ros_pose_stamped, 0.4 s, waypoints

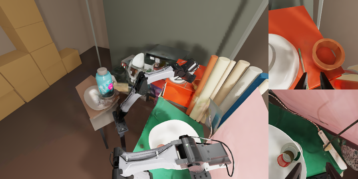R 217 -296 281, 43 -13 -89, -29 -96 0, 44. L 592 212 289, 78 20 -59, 28 -96 3, 24. Camera -91 -337 888, 26 68 -69, 93 -36 0
right_pose: {position: {x: 0.2175, y: -0.2964, z: 0.2814}, orientation: {x: 0.962, y: -0.145, z: 0.231, w: 0.032}}
right_gripper: {position: 0.0445}
left_pose: {position: {x: 0.5925, y: 0.2121, z: 0.2887}, orientation: {x: -0.882, y: -0.131, z: -0.449, w: 0.049}}
left_gripper: {position: 0.0243}

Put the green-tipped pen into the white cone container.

right_pose: {position: {x: 0.2175, y: -0.2964, z: 0.2814}, orientation: {x: 0.962, y: -0.146, z: 0.230, w: 0.032}}
right_gripper: {position: 0.0452}
left_pose: {position: {x: 0.5841, y: 0.2342, z: 0.2472}, orientation: {x: -0.878, y: -0.239, z: -0.399, w: 0.114}}
left_gripper: {position: 0.0255}
